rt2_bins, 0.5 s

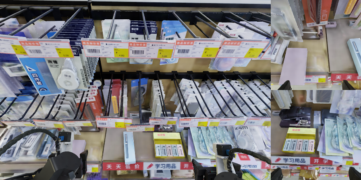R 108 -274 215, 84 -1 -54, 0 -100 2, 93. L 161 191 199, 79 -4 -61, -3 -100 2, 72. Camera -63 -7 737, 71 -4 -70, -4 -100 2

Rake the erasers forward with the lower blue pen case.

0 128 128 128 128 128 128 0 132 87 105 130 114 123 57
